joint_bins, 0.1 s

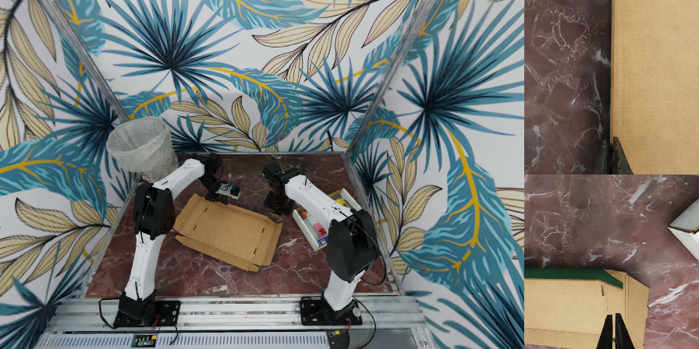R joints 28 105 87 -66 -2 52, 317 -128 108, 6 9 -99, -41 -91 -11, 3. L joints -20 137 119 -75 26 90, 402 87 43, -21 -39 -90, -94 35 6, 3. Camera -38 -64 798, 62 -1 -78, -1 -100 1

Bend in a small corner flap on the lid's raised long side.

127 129 123 134 128 127 0 128 128 127 128 128 129 0
